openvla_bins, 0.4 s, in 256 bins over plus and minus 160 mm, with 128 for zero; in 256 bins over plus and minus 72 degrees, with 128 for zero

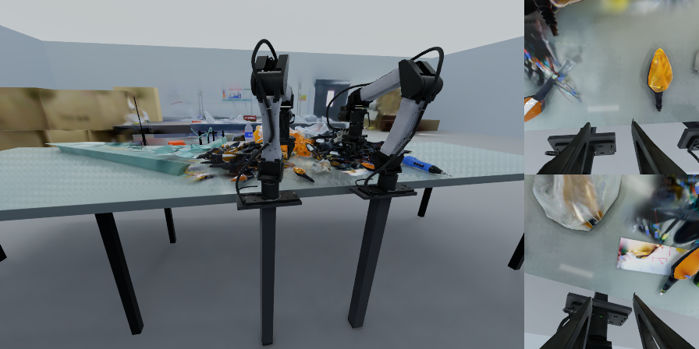R 421 -96 922, 1 95 31, 86 -17 49, 52. L 89 -79 881, 2 93 38, 99 -6 10, 51. Camera 316, 0 -95 -32

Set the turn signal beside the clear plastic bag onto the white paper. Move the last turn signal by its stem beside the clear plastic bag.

43 133 111 127 127 128 144 64 126 129 133 157 137 144
